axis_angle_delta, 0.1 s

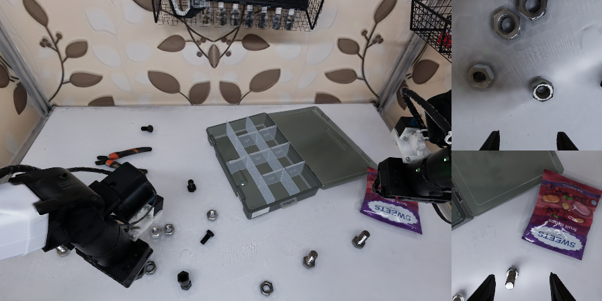R 296 -345 142, 40 -6 -91, -14 -99 0, 50. L 194 160 63, 6 -2 -100, -48 -87 -1, 50. Camera 10 -13 571, 68 -2 -74, -3 -100 0

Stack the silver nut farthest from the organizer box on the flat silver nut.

right position: 0.0 0.0 0.0; rotation: 0.57 0.81 0.11 0.1; gripper: 4.9
left position: 1.1 -1.8 0.2; rotation: -0.53 -0.78 0.32 8.5; gripper: 4.9
